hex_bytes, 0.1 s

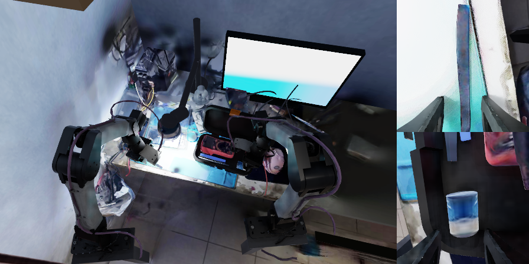R 182 879 395, -27 96 -12, 36 21 91, 37. L -239 920 437, 18 98 -9, -48 0 -88, 32. Camera 937, -1 85 53, 100 2 0

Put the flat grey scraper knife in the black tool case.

7FF7FD7FA800800800979800800800800800800A33
